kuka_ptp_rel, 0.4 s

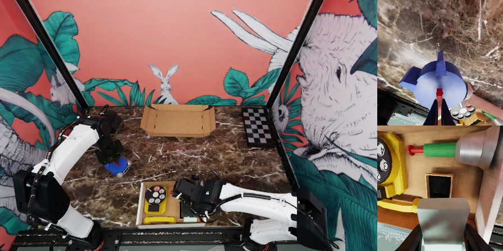R joints 70 72 49 -52 3 68, 94 -71 90, 12 22 -97, 5 -97 -22, 49. L joints -13 92 83 -81 0 -48, 272 240 153, -1 1 -100, 56 -83 -1, 7. Camera -126 -58 870, 64 -1 -77, -1 -100 0

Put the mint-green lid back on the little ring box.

R: PTP_REL {A1 -0.08, A2 -0.08, A3 -0.02, A4 0.07, A5 0.04, A6 -0.08}
R: GRIP(38.8)
L: GRIP(0.0)
